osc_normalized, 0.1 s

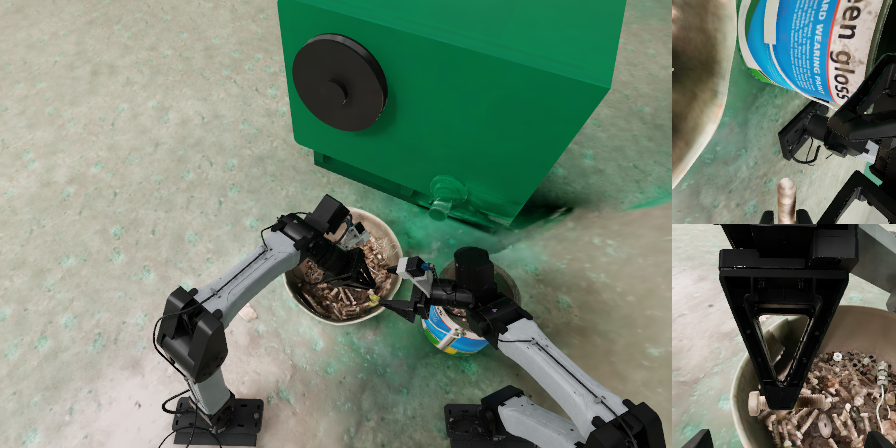R 239 -67 223, 24 90 -35, 97 -26 -1, 78. L 246 -25 216, -23 -73 -64, -16 -62 77, 13. Camera -81 43 974, 54 1 -84, 2 -100 0

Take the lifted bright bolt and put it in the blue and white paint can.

[-0.003, 0.042, -0.026, -0.004, 0.006, 0.010, -0.54, 0.000, 0.000, 0.000, 0.000, 0.000, 0.000, 1.00]
